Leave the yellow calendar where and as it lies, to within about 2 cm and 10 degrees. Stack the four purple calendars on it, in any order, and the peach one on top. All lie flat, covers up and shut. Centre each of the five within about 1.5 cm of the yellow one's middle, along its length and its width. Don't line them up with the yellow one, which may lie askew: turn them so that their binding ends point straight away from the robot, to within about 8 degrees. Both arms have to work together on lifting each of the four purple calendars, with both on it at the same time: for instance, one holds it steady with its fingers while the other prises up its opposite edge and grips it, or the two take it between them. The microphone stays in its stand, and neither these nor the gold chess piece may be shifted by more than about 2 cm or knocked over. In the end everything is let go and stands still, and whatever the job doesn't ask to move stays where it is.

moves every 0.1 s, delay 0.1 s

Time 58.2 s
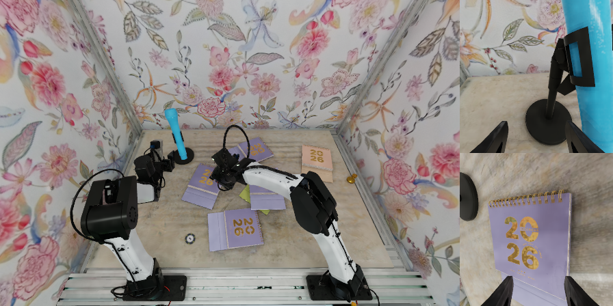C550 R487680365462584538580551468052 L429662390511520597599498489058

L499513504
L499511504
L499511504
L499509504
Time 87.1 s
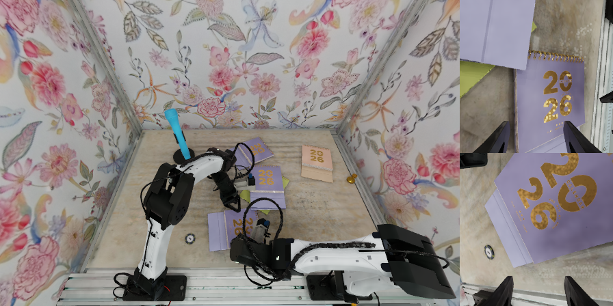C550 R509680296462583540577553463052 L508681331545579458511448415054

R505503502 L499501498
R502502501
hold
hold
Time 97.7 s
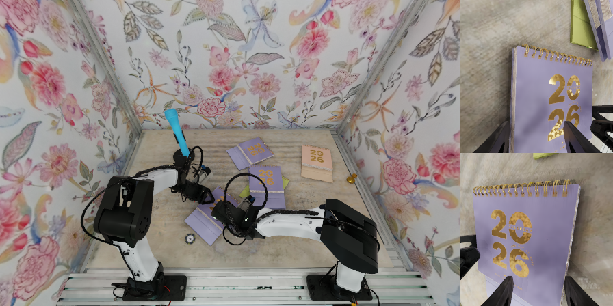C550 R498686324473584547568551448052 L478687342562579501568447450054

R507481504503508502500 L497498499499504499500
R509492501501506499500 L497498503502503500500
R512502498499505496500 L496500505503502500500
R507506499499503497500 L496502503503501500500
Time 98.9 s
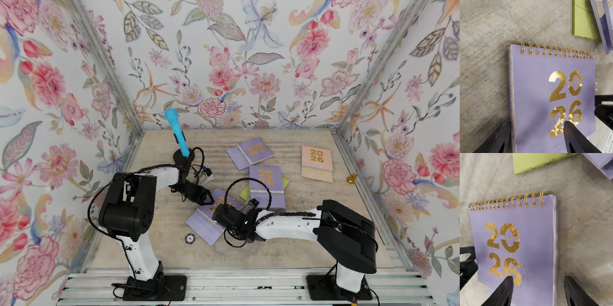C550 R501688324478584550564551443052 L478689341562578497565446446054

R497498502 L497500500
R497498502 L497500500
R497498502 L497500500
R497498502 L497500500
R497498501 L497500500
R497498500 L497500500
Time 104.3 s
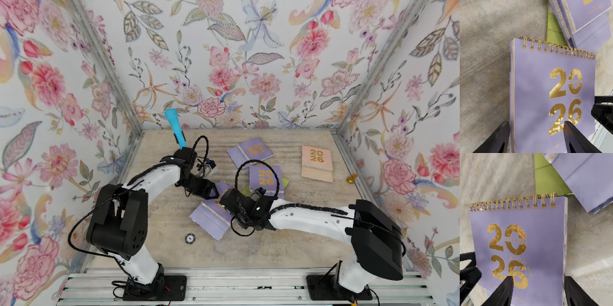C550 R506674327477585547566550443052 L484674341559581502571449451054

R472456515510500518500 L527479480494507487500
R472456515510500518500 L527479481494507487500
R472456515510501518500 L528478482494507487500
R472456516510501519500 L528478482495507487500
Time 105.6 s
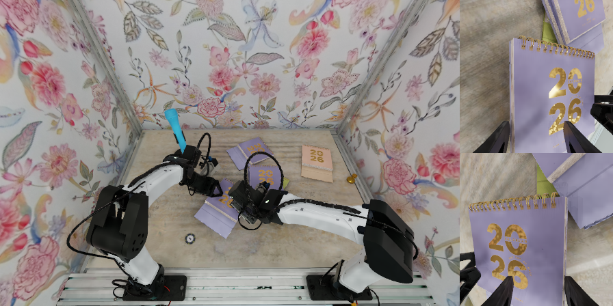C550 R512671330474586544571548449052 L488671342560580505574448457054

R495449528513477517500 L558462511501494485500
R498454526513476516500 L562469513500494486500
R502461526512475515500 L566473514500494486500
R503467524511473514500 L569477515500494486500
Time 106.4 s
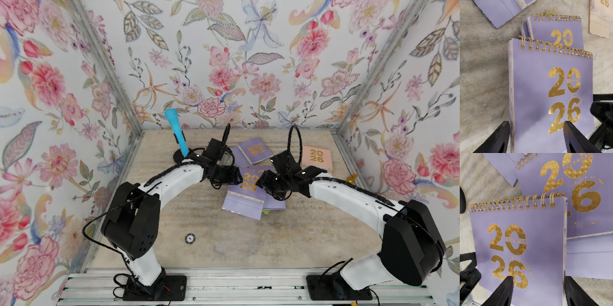C550 R535665348461585535581550470052 L508665353556580523583448478054

R498478523507472514500 L573474521505494485500
R498478520506473514500 L573472520506494484500
R495480517505475514500 L571472518506495484500
R493481514505476514500 L570472517507496484500
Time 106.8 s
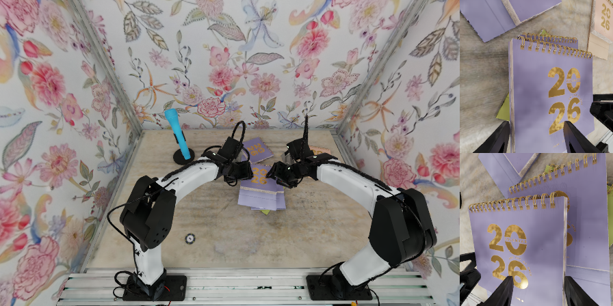C550 R546666358456585528584550481052 L519666359552580530585449490054

R489484511504478515500 L568473516507498484500
R487488509504480515500 L567475515508500483500
R483491506503482515500 L563478512509502483500
R479493503502484515500 L561479510509503482500
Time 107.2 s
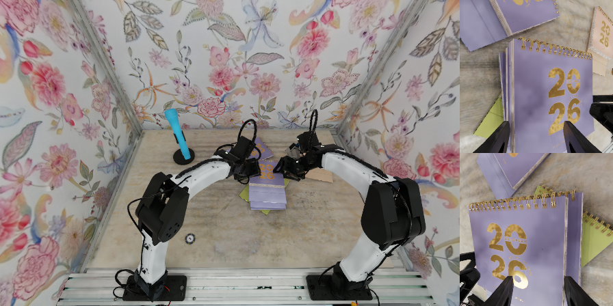C550 R554667365453585524586550490052 L527667363548580535586449499054

R475495498502487515500 L554483505508505484500
R472495494502490515500 L548487501507507485500
R469491493502491515500 L546482500507509485500
R468490493502491515500 L545479499507509484500
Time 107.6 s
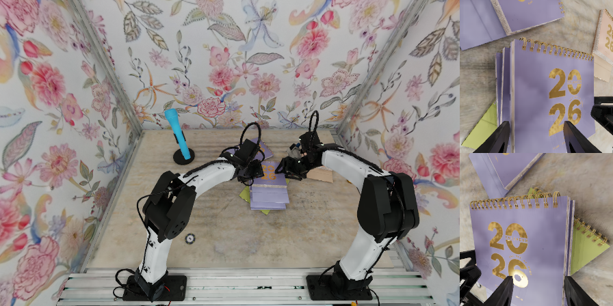C550 R556671366452585521586550493052 L529671364546581537586450502054

R469488493502491515500 L545478499508509484500
R469487493502492515500 L545478499508509484500
R469487493501492515500 L545478499507510484500
R469487493501492515500 L545478498507510484500
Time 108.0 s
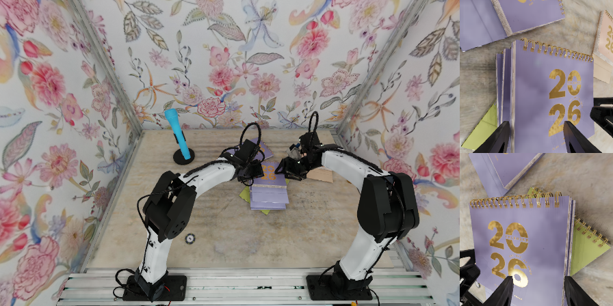C550 R556671366452585521586550494052 L529671365546581537586450503054

R469487493501492515500 L545478498507510484500
R469487493501492515500 L545478498507510484500
R469489493501491515500 L544475499508508484500
R469491494502491515500 L543472500509507483500
R468494494502490516500 L543476500510506483500
R468496494502489516500 L544480499510506483500
R467498493502489517500 L546484498509507483500
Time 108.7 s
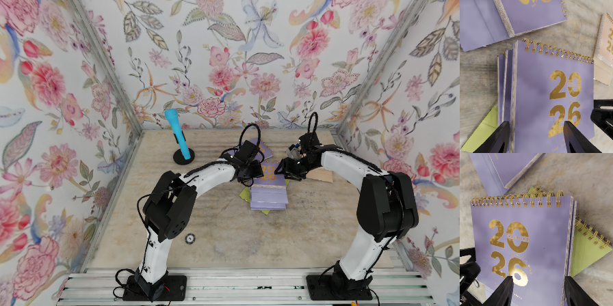C550 R555672366451585521586551495052 L529672365545580539586449504054

R467498493502490517500 L549486497509509483500
R468498491501491516500 L548487496508509483500
R470497490500492515500 L547490495506510484500
R470495490500492515500 L547488494506510485500
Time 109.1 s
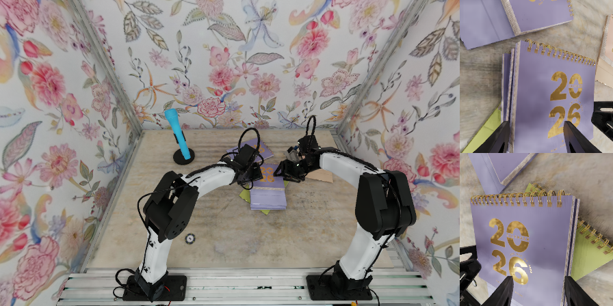C550 R555675366450584520585552497052 L528675365544580541586449505054

R470493490500492515500 L548485494506510485500
R470492490500492515500 L548482494506511485500
R470492490500492515500 L548481494506511484500
R470492490500492514500 L548481494506511484500
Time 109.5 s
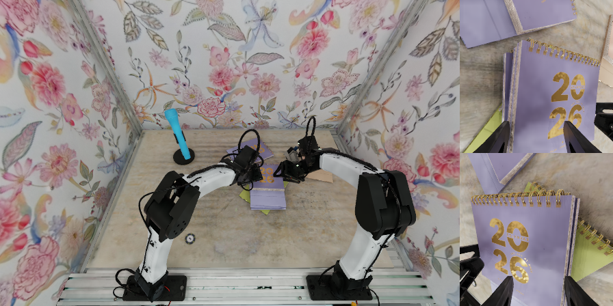C550 R555676366449584520585552497052 L528677365544580541586450506054

R470492491500492514500 L548481494506511484500
R470492490500492514500 L548481494506511484500
R470492490500492514500 L547481494506511484500
R479489495502496510500 L537487495505511488500
R489487500504500507500 L527492496503511491500
R497488501504503504500 L517487498504510492500
R506488502505505501500 L508483501504508493500
R509485500505503501500 L503483500503507494500
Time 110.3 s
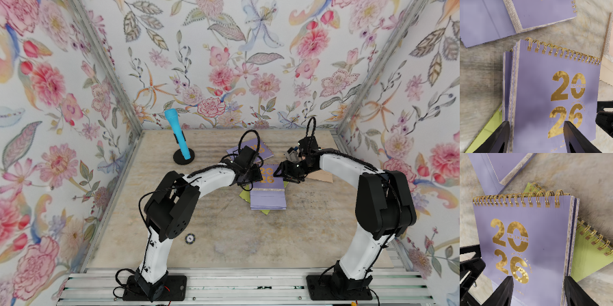C550 R555676366449583521585553497052 L528677364545580540586450504054

R511483498504502500500 L499481498502507495500
R506481506504501500500 L495466502504505495500
R499481513503499499500 L492454504505505494500
R492478530507497498500 L474459500503504496500
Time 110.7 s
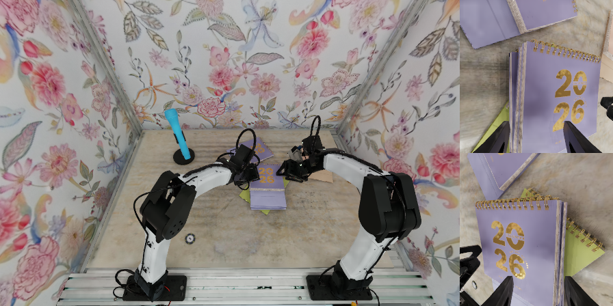C550 R558673367450583524585552496052 L525675364546580539586449503054

R489481544509495496500 L457469495500504498500
R486492555512494495514 L439482488499504500500
R484499563515494494514 L431492483498504500500
R483503568517494494520 L431496475499505498500
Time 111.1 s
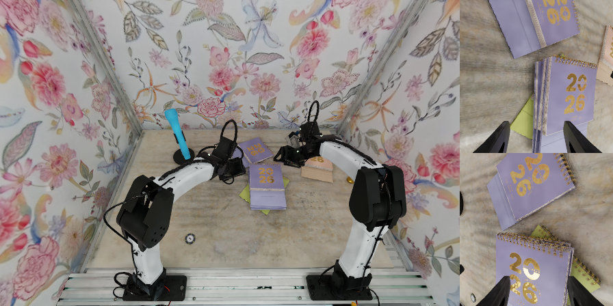C550 R556667383452582531587549504061 L507668364544581540586450506054

R482502574520494494513 L435494472501507496500
R479501575522494494516 L443492468503508495495
R477500573523495494510 L449491466505509494495
R477507565522495494508 L460494467508509493500
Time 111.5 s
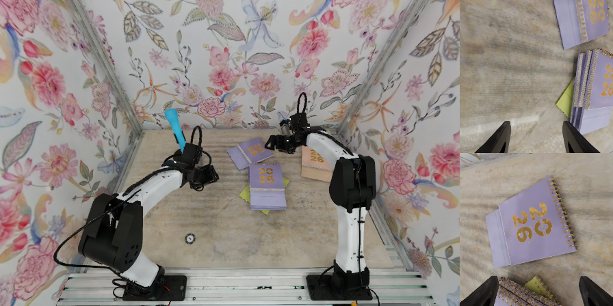C550 R551670406455579543589542517084 L480669355542582538586451511051

R477513559522496495500 L466497468510509492500
R480521549520496496500 L477501472510509493500
R482524542518497497500 L484501478510509493500
R486513531515498499500 L495497488510509494500
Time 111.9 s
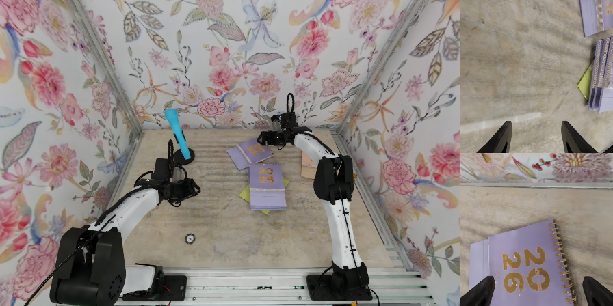C550 R546678422458573554591533527090 L464672342544580539585448511050

R489500523513498500500 L502495495509508495500
R490489516511499501500 L508491502508508495500
R491484513509499502500 L509490506508507496500
R491487510507499502500 L509489508507506496500
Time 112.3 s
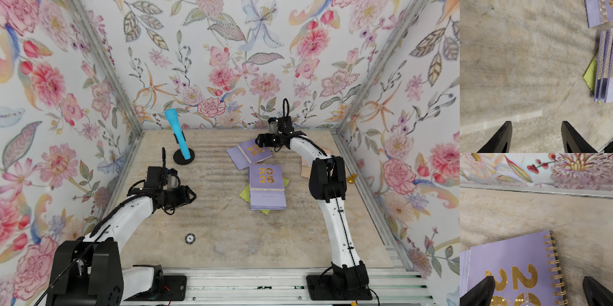C550 R545682427458570558591530530090 L461674337547579540584447508050

R491490507506499502500 L509489508507505496500
R491493506505499501500 L509490507507505496500
R492495505504499501500 L509490508507505496500
R493497503503499501500 L507491506505504496500
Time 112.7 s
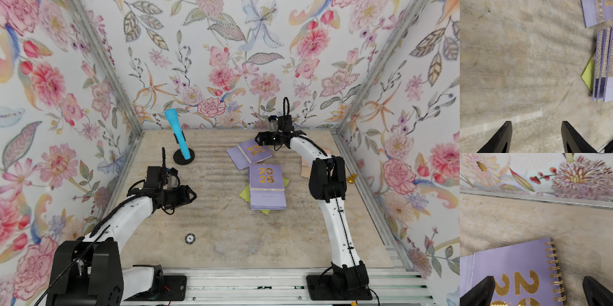C550 R545680429458568560591529531090 L462673338548578540584446505050

R495498502 L505493504504503497500
R497499502 L503496503
L501497502
R500502499
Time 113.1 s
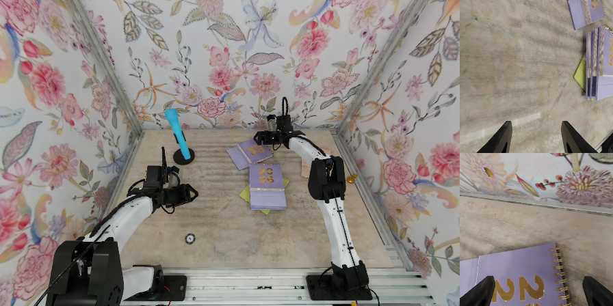C550 R543679430457566562590529532090 L463672339552575542582443500050

hold
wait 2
R499509496498500500500
R498517493497499500500
R496522492497499500500
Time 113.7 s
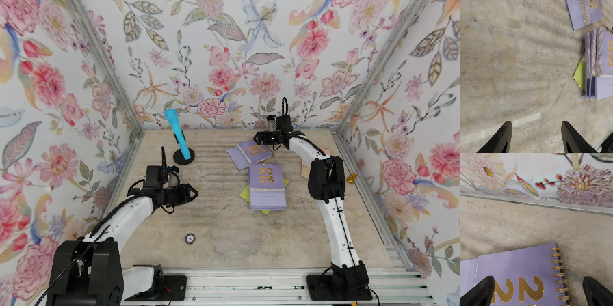C550 R543680430457566562590529532090 L463671339552574542582443500050

R494522492497499500500
R494518495
R495516498
R497511501500500501500
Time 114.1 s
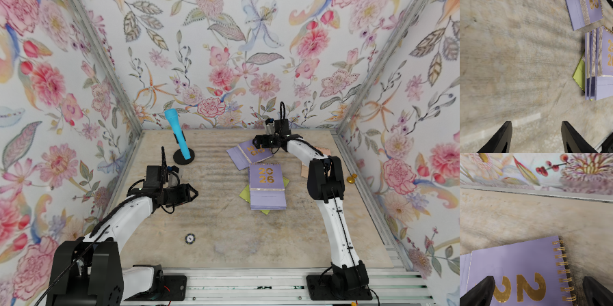C550 R541685428457567561590529533090 L463671339552574542582443500050

R499507502501500500500
R500505501
R500502501
R500503500
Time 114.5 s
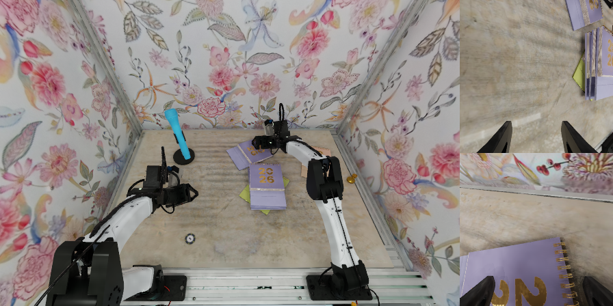C550 R541686429456566561590529533090 L463671339552574542582443500050

R500503499
R500503499
R500504499
R500504499
R500504499
R500504499
R500503499
R501502499
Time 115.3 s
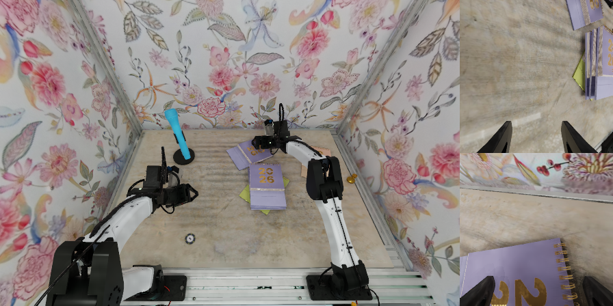C550 R541686429456566561590529533090 L463671339552574542582443500050

hold
hold
hold
hold
hold
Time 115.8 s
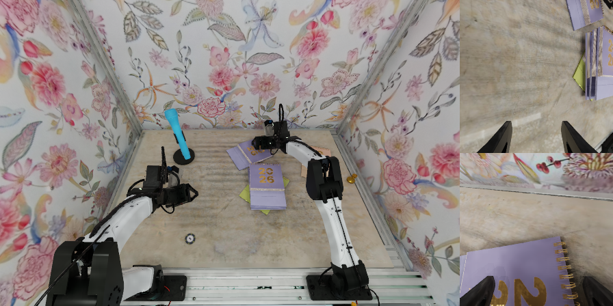C550 R541687428456566561590529533090 L463671339552574542582443500050

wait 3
R485502492498495502500
R469505483495489504500
R462505480495486504500
R459505478494485503500
R457504477495483503500
R455505476495482503500
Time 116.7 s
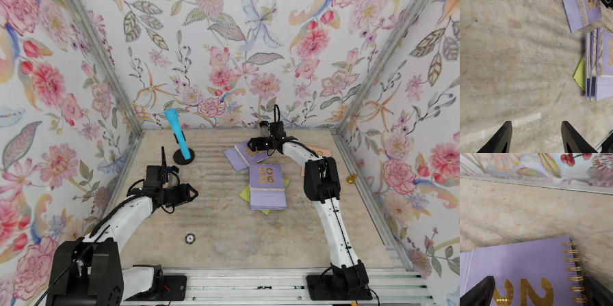C550 R533687426451566557587530540090 L463671339552574542582443500050

R454505473495481503500
R454505472495481502500
R454505469495481502500
R455505468495480502500
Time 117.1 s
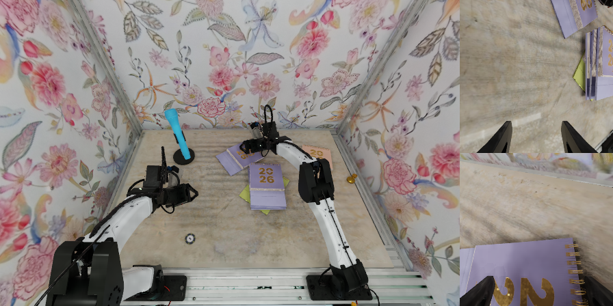C550 R522687422443566549580531551090 L463671339552574542582443500050

R457505467495481502500
R459504467495481502500
R463504467495483502500
R466504468495484502500
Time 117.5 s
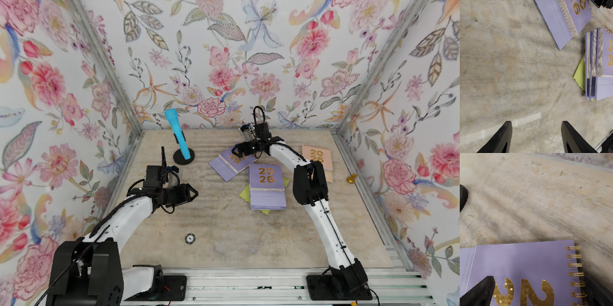C550 R511687416437566540572531562090 L463671339552574542582443500050

R476501479499489500500
R484498491502493499500
R491498495502495499500
R494498498501497500500
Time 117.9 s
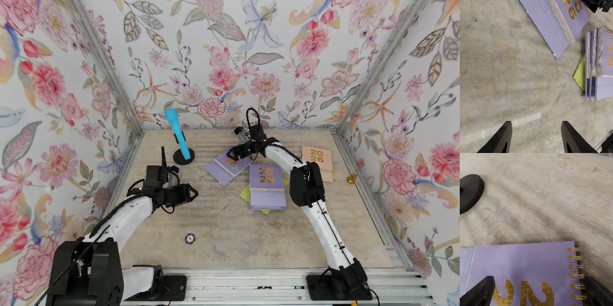C550 R505687412434566536567530568090 L463671339552574542582443500050

R496498497
R496497497
R496497497
R496497497
R496497497
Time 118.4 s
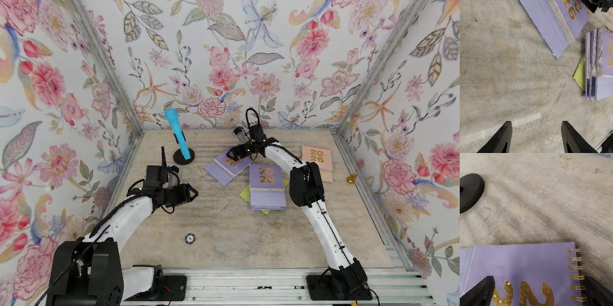C550 R505687412434566536567529569090 L463671339552574542582443500050

R496497497
R496497498
R497498498
R498499498
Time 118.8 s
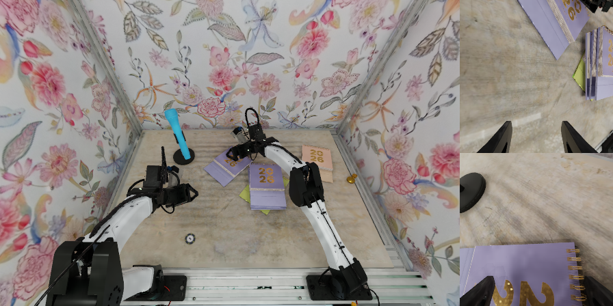C550 R504687412434566535566529569090 L463671339552574542582443500050

R499499498
R499499499
hold
hold
hold
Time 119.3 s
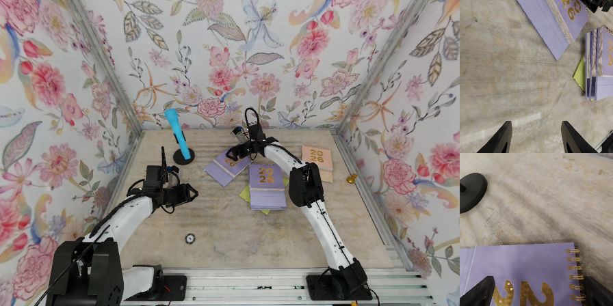C550 R504687411434566535566529570090 L463671339552574542582443500050

hold
hold
R493513489497496500500
R486527478495493500500 L500501500
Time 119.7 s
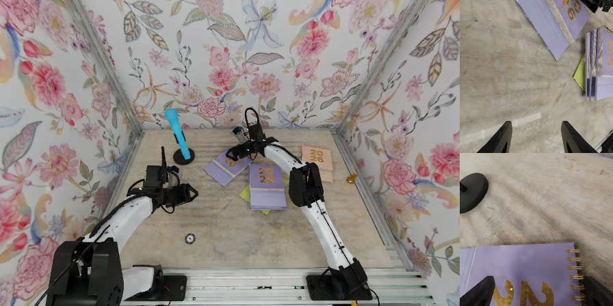C550 R504687411433566535565530570090 L463671339552574542582443500050

R481526471494491499500 L500503501499500500500
R479522467493490498500 L500505501
R478512461492489497500 L500506503
R476502459493488498500 L500506504
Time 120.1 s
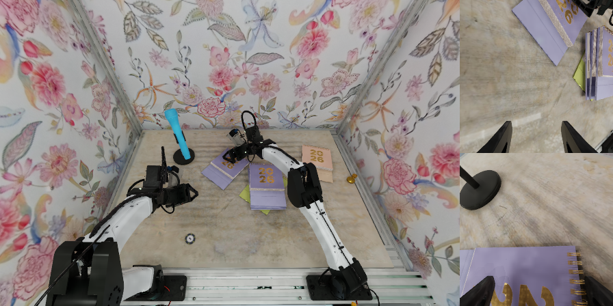C550 R498687408429563531559529576090 L463671339552574542582443500050

R477499457494487498500 L500506506
R477495456494486498500 L501506507
R478496456495485498500 L501505509501500500500
R480496456496485498500 L501505509
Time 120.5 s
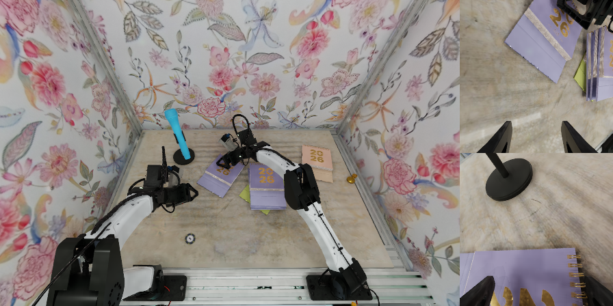C550 R489687398425563520548530582090 L463672340552575542582443500050

R482496455496485498500 L501505510
R483496454496485498500 L501504510502501500500
R485496455497485498500 L501504511
R487497455497485498500 L501504511503501500500
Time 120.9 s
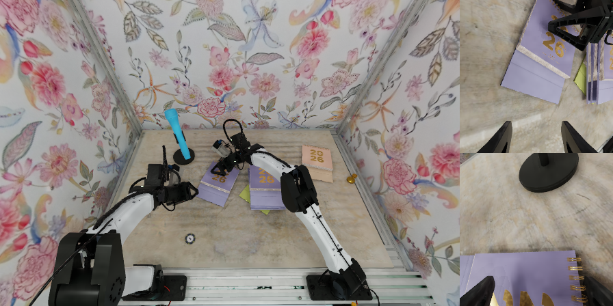C550 R482687387423564508535531589090 L463672342552574543582443500050

R489497456497486498500 L501503512
R491496458497487497500 L501502513503501500500
R494496461497488497500 L501502512
R496497463497489497500 L501503511
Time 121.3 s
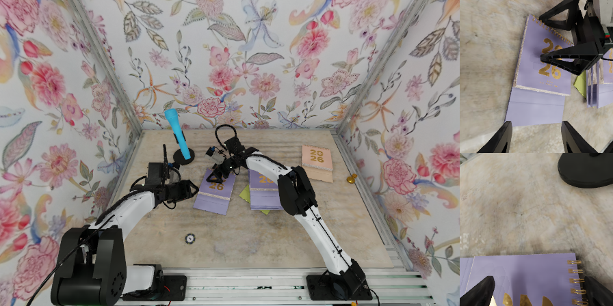C550 R477687375423563497521531593090 L463672345552573544582443499050

R499497467496491497500 L501504509502501500500
R501497471496492497500 L501505509
R506507485496496496500 L501505509
R511517498496500494500 L501505510502502500500
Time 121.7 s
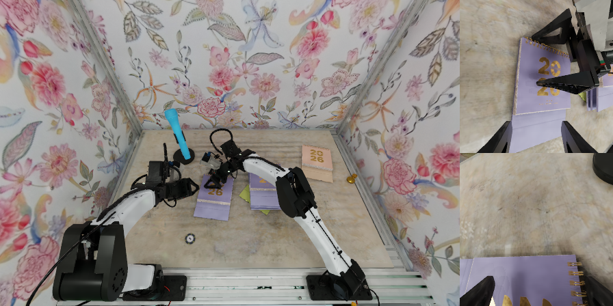C550 R474687368423563489512531594090 L463672347552573545582443498050

R513511509496502495500 L501504510
R513505517497503496500 L501504509
R512477517498508495464 L502504509502502500500
R512450515499512494464 L502505509502502500500
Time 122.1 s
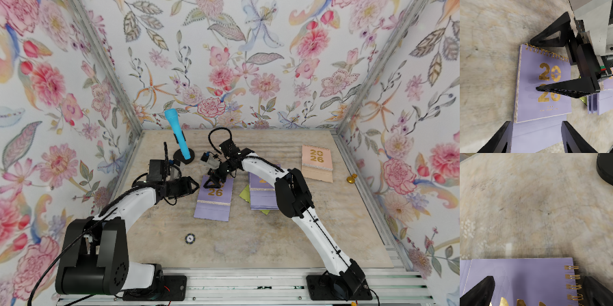C550 R473687369424564488511531594081 L463672349552572546582443497050

R513447508495519491482 L502506509502502500500
R513447505492525489500 L502507508502502500500
R514453502490532490500 L502508508502503500500
R513463501488537491500 L502508508503503500500
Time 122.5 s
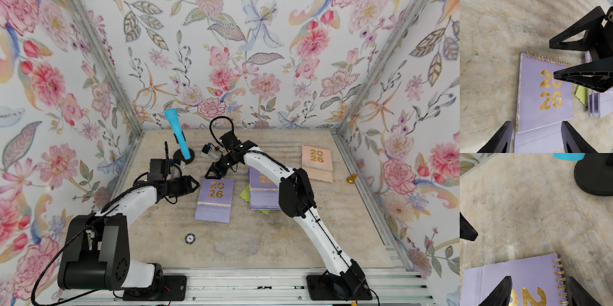C550 R475676371427568494526536590055 L463673351552572546582443497050

R518477499486543491500 L502510507502503500500
R520483502487547492500 L502512506502502499500
R525485501487550494500 L502515503501502499500
R527482501489552496500 L502518500
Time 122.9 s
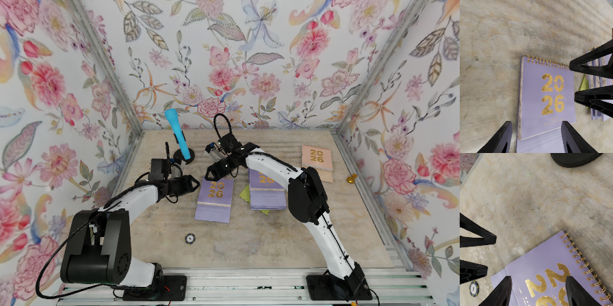C550 R480674364436577505558545568055 L463674353552571547582443495050

R530482501491552499500 L503519497
R531484501494552501500 L503521496498503499500
R532489501496549503500 L503519497498503499500
R531493501498547504500 L503517498499503499500
